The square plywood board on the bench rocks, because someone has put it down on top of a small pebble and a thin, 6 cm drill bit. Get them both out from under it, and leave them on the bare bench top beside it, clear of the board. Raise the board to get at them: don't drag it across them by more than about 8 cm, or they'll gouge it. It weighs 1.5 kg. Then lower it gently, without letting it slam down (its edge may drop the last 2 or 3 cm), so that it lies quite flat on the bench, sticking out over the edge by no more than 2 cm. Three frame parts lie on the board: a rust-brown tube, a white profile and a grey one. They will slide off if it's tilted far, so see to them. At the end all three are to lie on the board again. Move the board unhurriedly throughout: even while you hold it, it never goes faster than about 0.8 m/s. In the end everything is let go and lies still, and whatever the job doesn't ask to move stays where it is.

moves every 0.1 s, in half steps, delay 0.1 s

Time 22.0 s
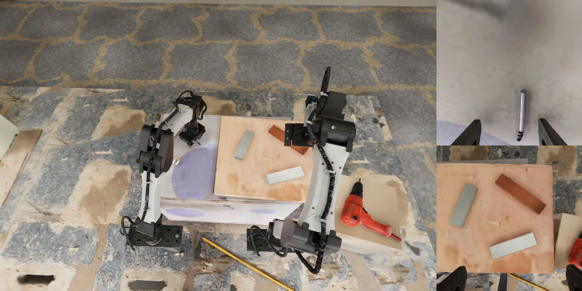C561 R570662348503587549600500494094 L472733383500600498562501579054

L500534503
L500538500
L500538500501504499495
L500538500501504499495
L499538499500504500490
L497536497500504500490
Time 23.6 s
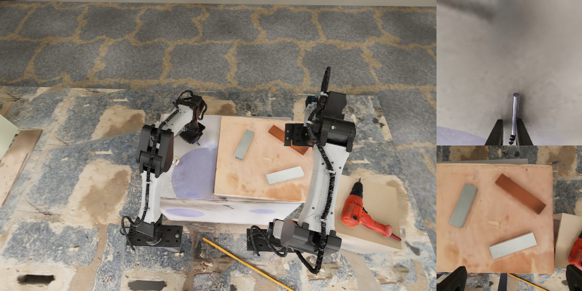C561 R570662348503587549600500494094 L473734384501600500562499578011

L496536493497502500495
L496536493497502500495
L496536493
L496536493
L496516493497502500505
L496496493
L497472494
L497450494
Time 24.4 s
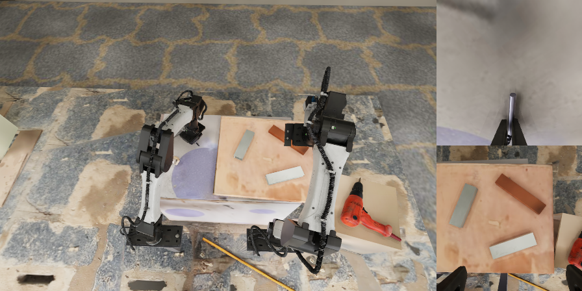C561 R570662348503587549600500494094 L473733384501600500562499578005

L499436499
L497434497
L496450493
L496466490
L496474493
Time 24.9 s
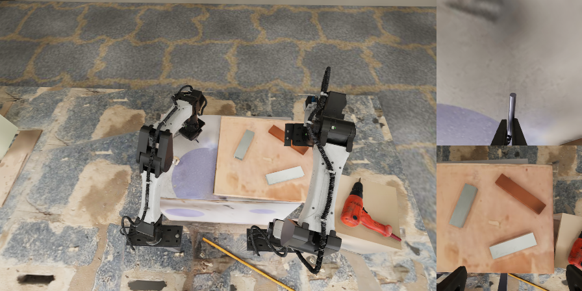C561 R570662348503587549600500494094 L473727384500600498562501578005

L497476497
L499476501
L500476503
L500476503
L500474503
L500476503
L500476503
L499476504506502497500
L500476503506502497500
L500476503506502497500
L500476503506502497500
L500476503506502497500
L499476504506502497500
L500476503
L500476503
L499476504
L499476504
L501476504506502497500
L500476506506502497500
L500476506506502497500
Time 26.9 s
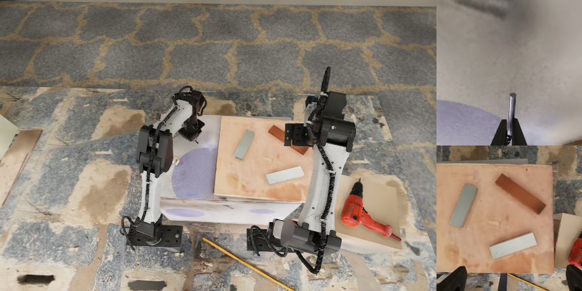C561 R570662348503587549600500494094 L473726383500600497562503578005

L499478504
L500480503
L500480503
R509512503497510503500 L479480502504510499500
R520524505494518506500 L460482501504516499500
R531540508492530509500 L432482498504526499500
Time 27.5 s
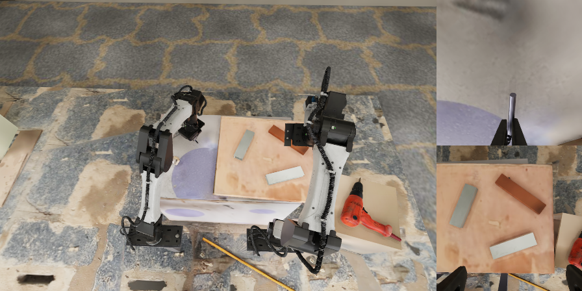C561 R570662348503587549600500493094 L472726384500600497564502577005

R544556512489538511500 L414486494503534497500
R543552516490536510500 L424490496504534499500
R546550519493540510500 L428494500506538497500
R547548518493542510500 L429496501507542496500
R544544515493538507500 L436496502508538497500
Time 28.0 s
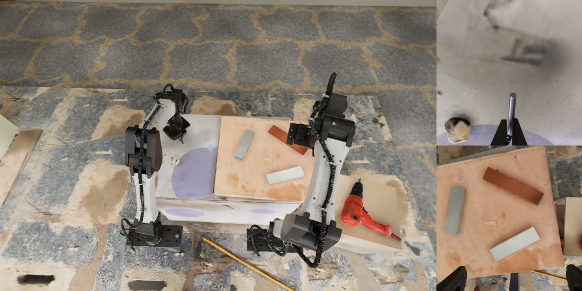C561 R576671349505591541596507472094 L455725382500600495576503565005

R547548515492540509500 L435506504508538497500
R550554515490544510500 L431518505508538497500
R544548512492538509500 L445520505508534497500
R548554513489542509500 L468530508508524497500
R551558513489546509500 L490536510510518498500
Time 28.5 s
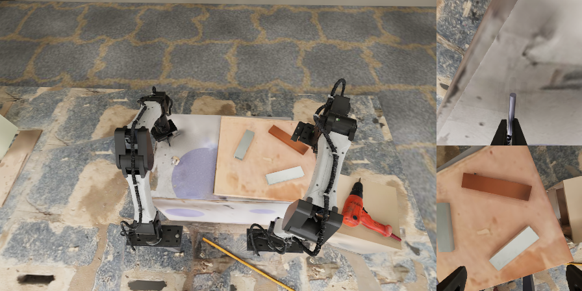C561 R582679351507593535588511453094 L442728381501600495585502553005

R560568513486554512500 L502536510510512498500
R562576510485556513500 L504534510508508500500
R562576510485558513500 L506530511507506498500
R560574510485558513500 L504530510507504498500
R560572510485558513500 L506530506504504499514
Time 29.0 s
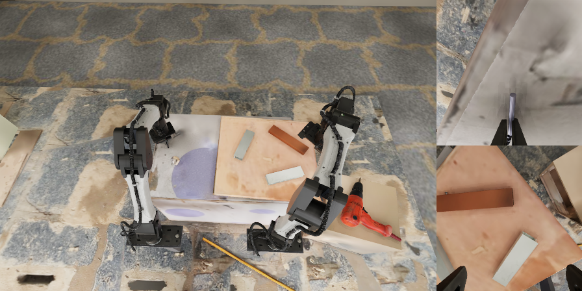C561 R591691354507597525569513428094 L440732382501600497587500549005

R560570510485558513500 L504528501503504500506
R562566510486558512500 L506524503503504500521
R562558513487558510500 L506522500501504499516
R564554515489556509500 L504518499501504499510
R562554513487556510500 L504516499
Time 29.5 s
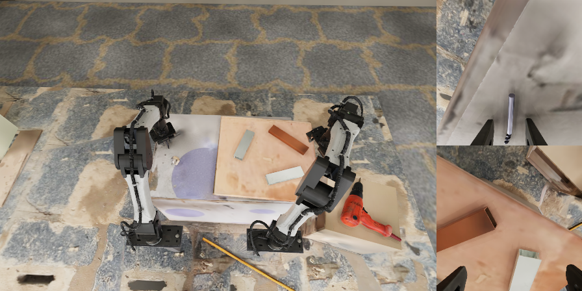C561 R601705356502599512540510409094 L440733383501600499587500549030

R560558510485556510500 L504498499
R558560509483558512500 L504480499
R552562506483558514500 L506456497
R552564503483558514500 L507432498
R532544495485542513500 L518426476504504499540
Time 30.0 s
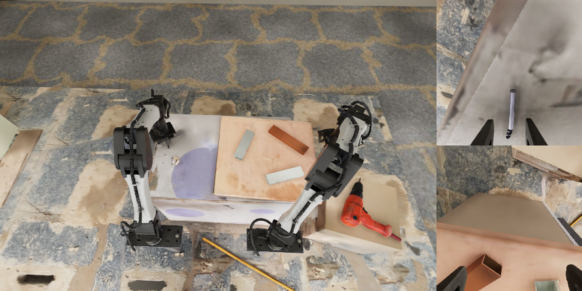C561 R614718362499600505504505400094 L440730383501600497587501549030

R511524489487526510500 L530428449504504499540
R494506483490514507500 L538440431501504499526
R490500482490508507500 L541462420499502499507
R490502482492506509500 L538484423
R490502482492504509500 L531496427
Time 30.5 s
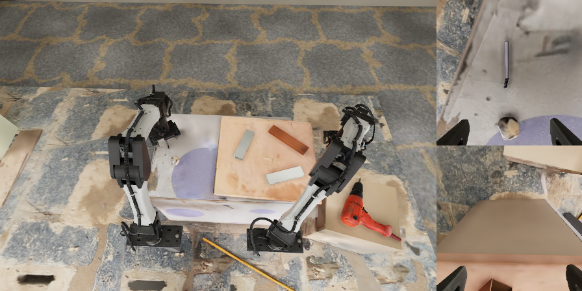C561 R617721362498600504494503400094 L446719373501600500589499546076

R490502482490504507500 L527496443
R490502482490504507500 L521494461
R490502482490504507500 L518494467
R490502482492504509500 L517496471
R490502482492502509500 L515498470
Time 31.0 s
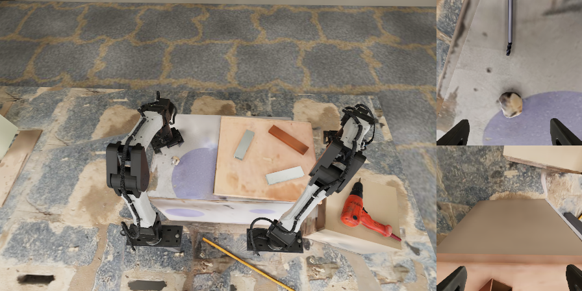C561 R617721362498600504493503400094 L450718365501600498589500546076

R490502482490502507500 L515498473
R490502482490502507500 L514500474
R490502482490502507500 L515500476
R490502482492502509500 L514500477
R490502482492502509500 L512500481
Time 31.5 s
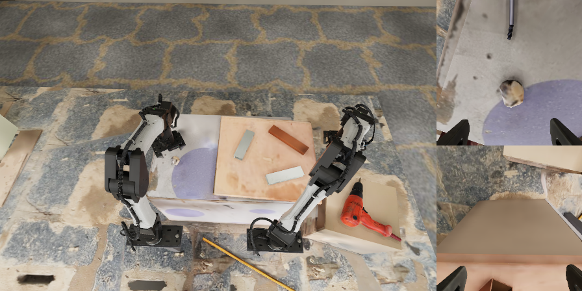C561 R617721362498600504493503400094 L451717361501600498588500547076

R490502482490502507500 L508500486
R490502482490502507500 L507502490
R490502482490504507500 L506504491
R490502482492502509500 L506504491
R490502482492502509500 L506504491
R490502482490502507500 L506504491
R490502482490502507500 L506504491
R490502482490502507500 L506504491
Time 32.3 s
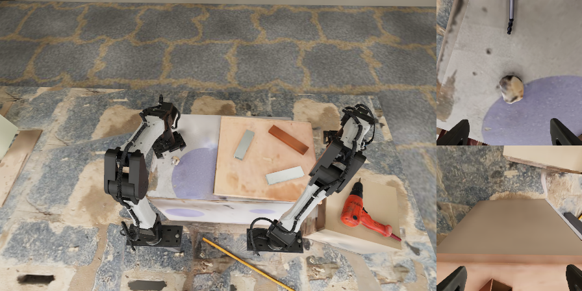C561 R617721362498600504493503400094 L452717360501600498588500547076

R490502482492502509500 L507502496
R490502482492502509500 L506498503
R490502482490502507500 L506498506
R490502482490502507500 L503500506
R490502482490502507500 L503500506
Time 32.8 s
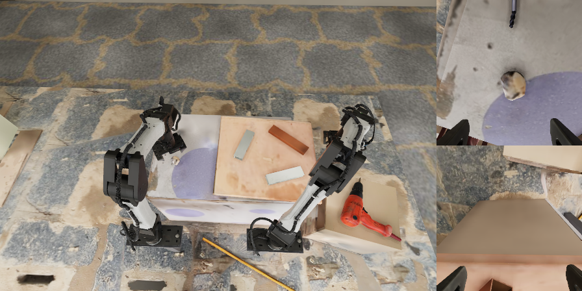C561 R617721362498600504493503400094 L452717359501600498588500547076

R490502482492502509500 L503500506
R490502482492502509500 L503500506
R490502482490502507500 L503500506
R490502482490502507500 L503500506
R490502482490502507500
R490502482492502509500
R490502482492502509500
R490502482490502507500
R490502482490502507500
R490502482490502507500
R490502482492502509500
R490500482492502509500
R490502482490502507500 L500516497500496500500
R490502482490502507500 L500532497500492500500
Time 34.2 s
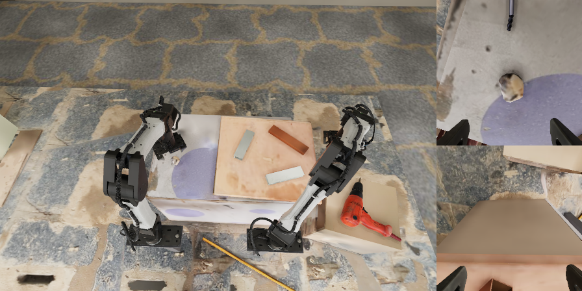C561 R617721362498600504493503400094 L453717360501600499588500547076

R490502482490502507500 L500550497500486500500
R490502482490502507500 L500560500500484500500
R490500482492502509500 L500562506501482501500
R490502482492502509500 L502562507501484501500
R490502482490502507500 L502560510500488500500
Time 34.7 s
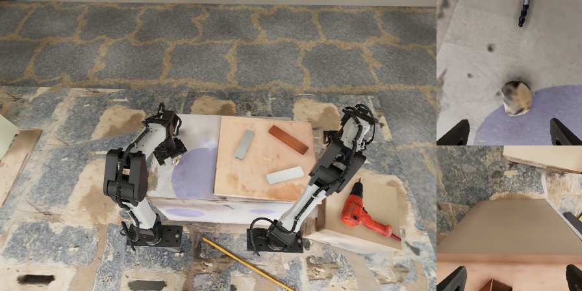C561 R617721362498600504493503400094 L452726358501600500583499555076

R490502482490502507500 L502560507497492500500
R490502482490502507500 L501556504
R490502482492502509500 L500550503
R490502482492502509500 L501540501496500501495
R490502482490502507500 L500530500494500500495
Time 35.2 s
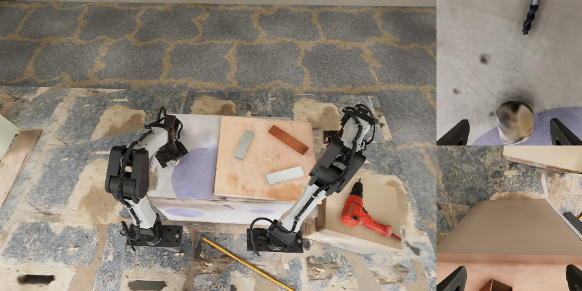C561 R617721362498600504493503400094 L452732359501600502582498558075

R490502482490502507500 L500526497494500500490
R490502482490502507500 L499524496493500502490
R490502482490502507500 L498524493493500502490
R490502482492502509500 L498524493492500500490
R490502482492502509500 L500524492492500500490
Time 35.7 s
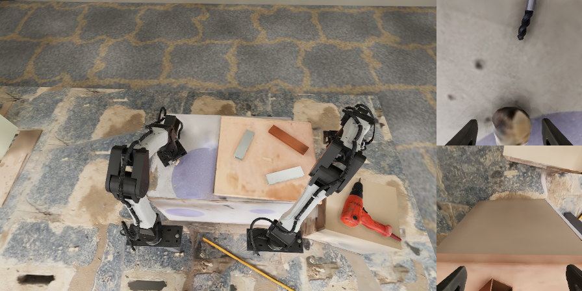C561 R617721362498600504493503400094 L453733360501600503582497558056

R490502482492502509500 L498522493492500500490
R490502482490502507500 L497522492492500503490
R490502482490502507500 L497522492492500503490
R490502482490502507500 L497522492490500502490
R490504482490502507500 L498524490492500500490
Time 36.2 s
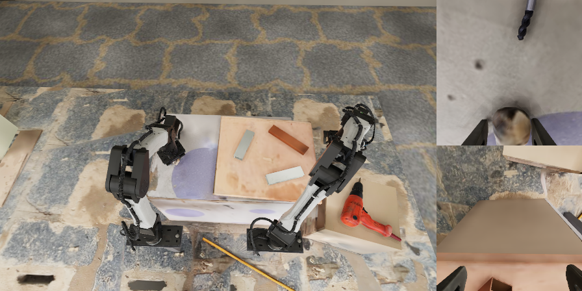C561 R617721362498600503493503400094 L453733360501600503582497558039

R491504483492502506500 L500522492492500500490
R491504483492502506500 L497522492490500502490
R491504483493502507500 L497522492490500502490
R491504483493502507500 L497522492490500502490
R490504485493502507500 L497522492490500502495
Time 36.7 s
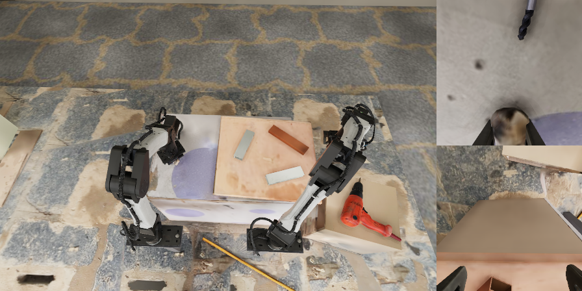C561 R617721362497600503493503400094 L453733360501600503582497558027

R491504483492502506500 L497522492490500502495
R491504483492502506500 L497506492490500502495
R491504483492502506500 L498490493493500502505
R491504483492502506500 L498466493493500502500
R491504483492502506500 L498442493493500502500
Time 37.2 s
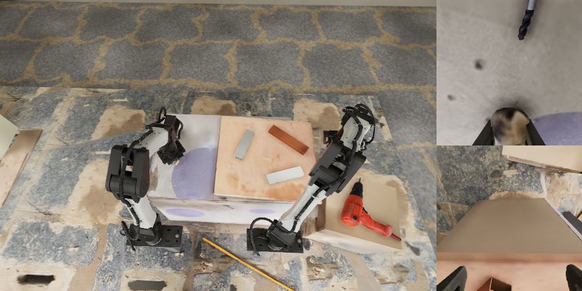C561 R617721362497600503493503400094 L453733359501600502582498558027

R491504483493502507500 L500428497
R490504485493502507500 L500422497
R490504485493502507500 L498440493
R491504483492502506500 L498452490
R491504483492502506500 L498464493
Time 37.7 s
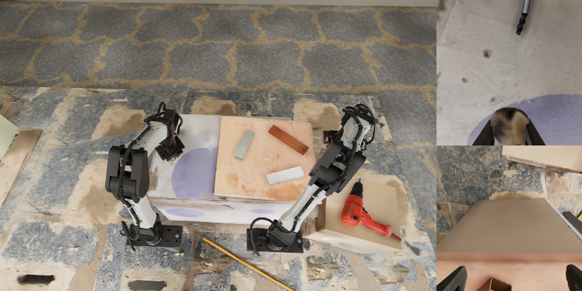C561 R617721362497600503493503400094 L453726359501600498582500558027

R491504483492502506500 L500468497
R491504483492502506500 L499468501
R491504483492502506500 L500468503
R491504483493502507500 L500468503
R490504485493502507500 L500468503
R490504485493502507500 L500468503
R491504483492502506500 L500468503
R491504483492502506500 L500468503
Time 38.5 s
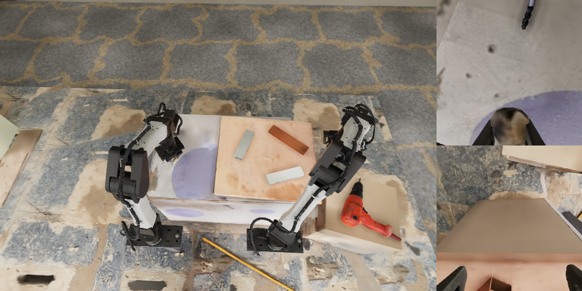C561 R617721362497600503493503400094 L452725358500600497582502558027

R491504483492502506500 L500470506
R491504483492502506500 L500480506
R491504483492502506500 L501494501
R491504483492502506500 L500500497
R491504483493502507500
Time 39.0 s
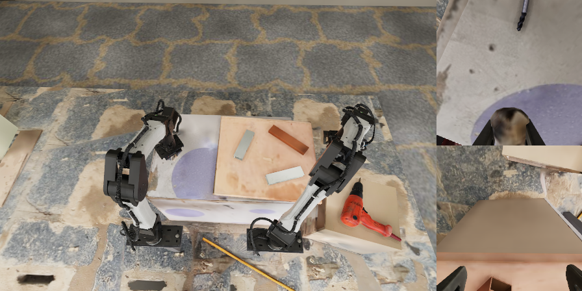C561 R617721362497600503493503400094 L453721359501600500582500558027

R490504485493502507500
R491504486493502507500
R493504487493502504500
R494504486493502504500
R496504487493502504500
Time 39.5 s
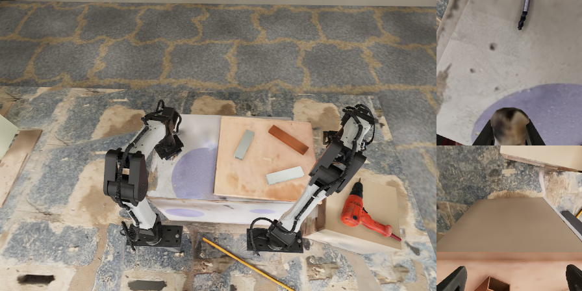C561 R616721361497600502493502400094 L453721359501600499582500558027

R494504489494502506500
R494504489494502506500
R496504490494502506500
R496504490496502504500
R494516489494502506500 L480506503
R493528487493502507500 L459510505
R491544486494502509500 L439526508
R488560486495502511500 L424542510
R490562487496502510500 L438548507
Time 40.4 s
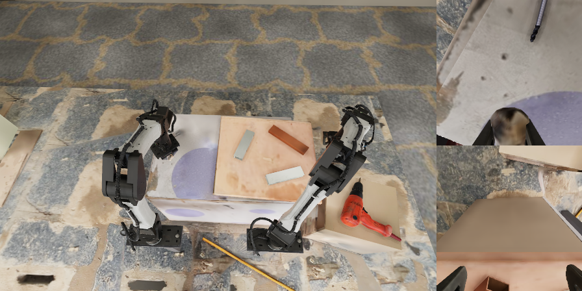C561 R616722361496600501493501400094 L447721360501600500580500560027

R490566493499502510500 L465560502499508499500
R491566497500502508500 L487570502497508500500
R484556499500502508500 L496572501497508500500
R479546499499500507500 L497568500497506500500
R472530500 L497558503
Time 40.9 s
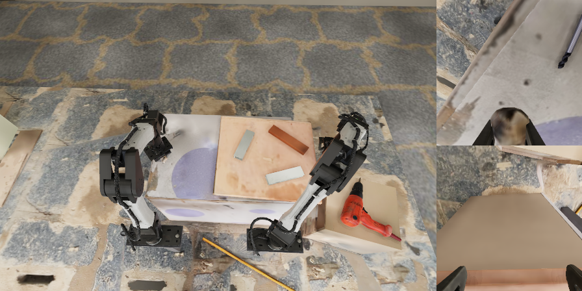C561 R614730359492600500493499400094 L440727360501600500580499559027

R465520502 L497552503
R458512504 L497548500497504500514
R449502506 L497546494496504501506
R442492511 L497538494494504500521
R432484510 L497536494494504500516
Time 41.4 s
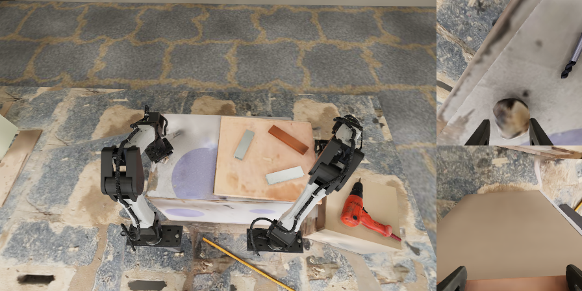C561 R611734358491600498492497400094 L440731361501600502581498559040

R408486511504502504500 L498532493494504500510
R384486513504500510500 L497530492494502500500
R367490513503500514500 L496512493494502500500
R360494512502500518500 L496494493494502500500
R360498507500500520500 L497470489494502500500
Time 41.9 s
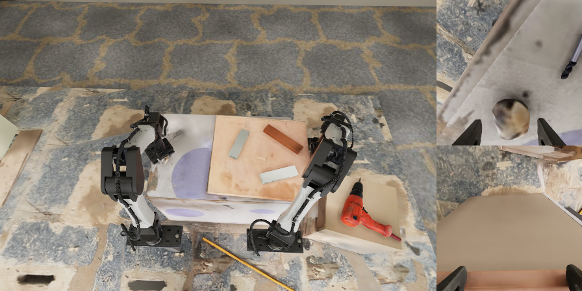C561 R601732361499600500493500400094 L440731360501600501581498559052

R361502502499500521500 L498444490494504500500
R368504501499500521500 L497422489497504500540
R376504499499500521500 L497410483497502500540
R383506498498500523500 L497412477496502501521
R381506493498500523500 L497416472493502502500
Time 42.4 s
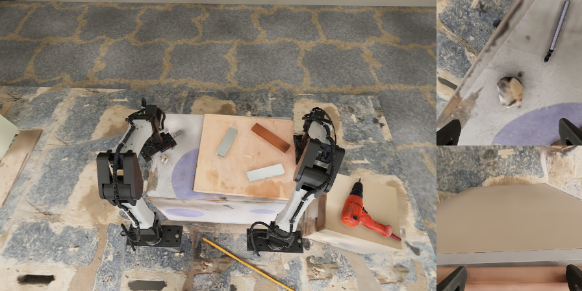C561 R588731363500600500492500400094 L440718361501600503581498559092

R375506494498500523500 L497418469492502500500
R385506492498498523500 L497438472492502500500
R385506492498498523500 L497448475492502500500
R390506490498498523500 L497456475492502500500
R397506489498498523500 L497470483492502500500
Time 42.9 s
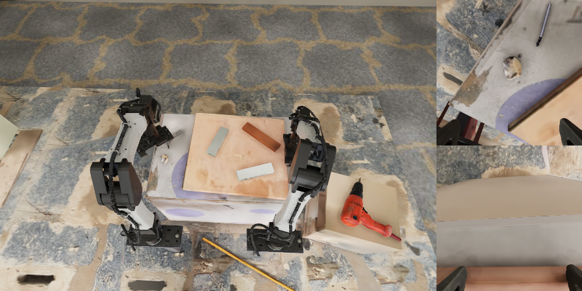C561 R577731364501600500492500400094 L440703359501600502581498559093

R402506489499498524500 L497484486494502500500
R436504485498498523500 L497496489
R466500486499498521500 L497502492
R497486483499496521500 L497502497
R524474481499496518500
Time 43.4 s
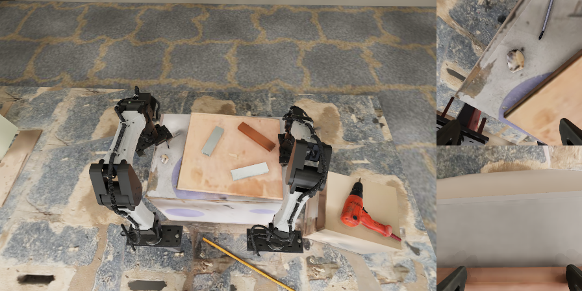C561 R573731365499600500492500400094 L440700357501600500581499559093

R532466481499496516500
R528440483499494504500
R510420479499492499500
R494410475499492496500
R492400470500492494500
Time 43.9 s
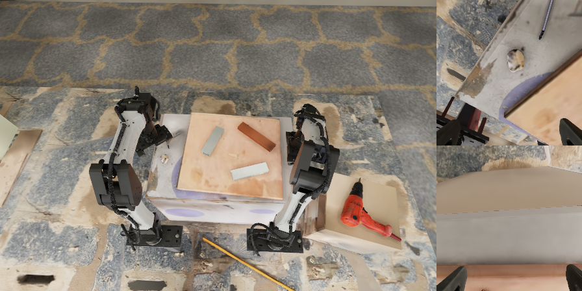C561 R579725364494600502491501400094 L440700357501600499581500558093

R492402470498492493500
R494412472497492492500
R492428470496494490500
R492446470494494492500
R494452472494494492500
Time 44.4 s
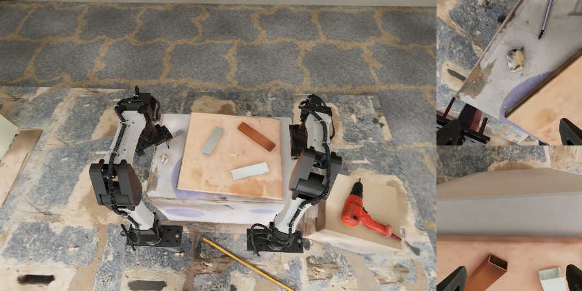C561 R578711363496600504492504400094 L440700357501600499582500558093

R497454475496494490500
R497454477497494492500
R495454479498494490500
R497454480500496492500
R497456480500496492500
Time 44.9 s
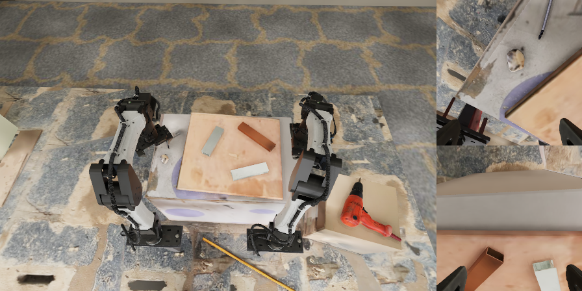C561 R578707362497600503493503400094 L440700357501600499582500558093

R498456482500496492500
R498462482500496492500
R497468483498496493500
R495474482498496493500
R497474483498496493500
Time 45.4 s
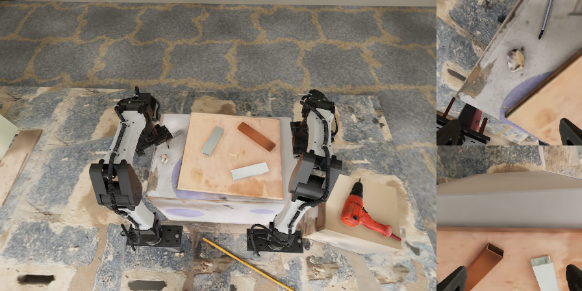C561 R578704361498600503493503400094 L440700357501600499582500558093

R498476484498496493500
R498476484498496493500
R497476486498496493500
R497478486498496493500
R497478486498496493500
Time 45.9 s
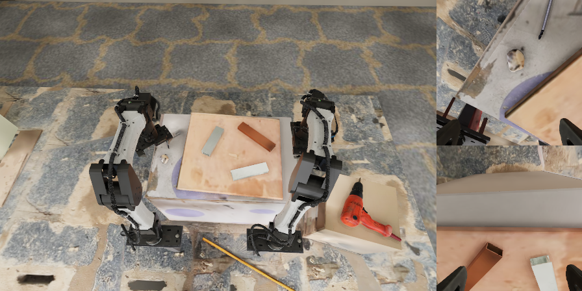C561 R578703361498600503493502400094 L440700357501600499582500558093

R497478486500496494500
R498478487500496494500
R498478487500496494500
R498478487500496494500
R497478486500496494500
R497478486500496494500
R498478487500496494500
R498478487500496494500
R498478487500496494500
R498478487500496494500
R497478486500496494500
R497480489500496494500
R497484492500496494500
R500492494
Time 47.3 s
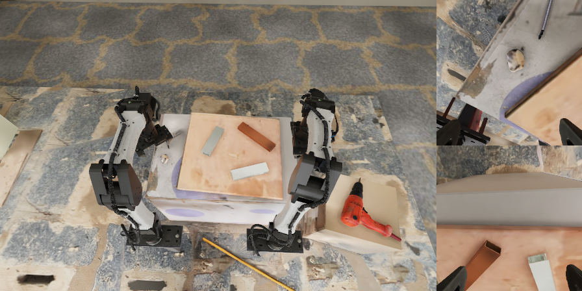C561 R578702360499600503494503400094 L440700357501600499582500558093

R500494494
R500494494
R500494494
R500494494
R500494494
R499494496
R500496497
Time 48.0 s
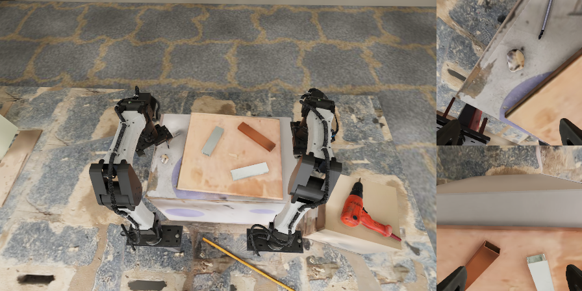C561 R578701360500600502494502400094 L440700357501600499582500558093

hold
hold
hold
hold
hold
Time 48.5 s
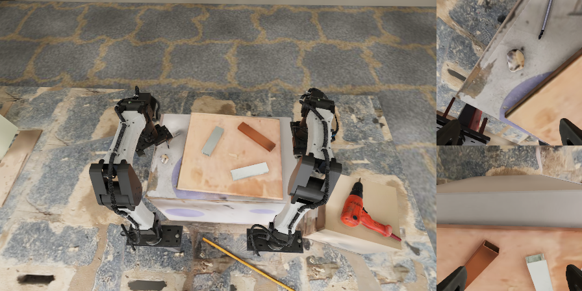C561 R578701360501600502495502400094 L440700357501600499582500558093

hold
hold
hold
hold
hold
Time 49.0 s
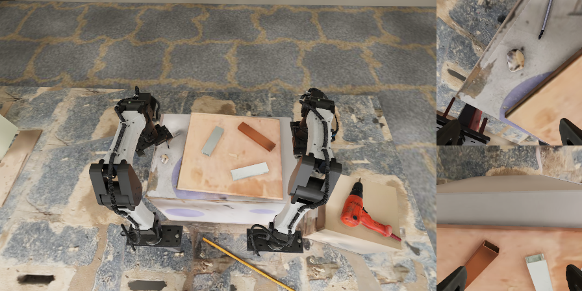C561 R578701360501600502495502400094 L440700357501600499582500558093

done
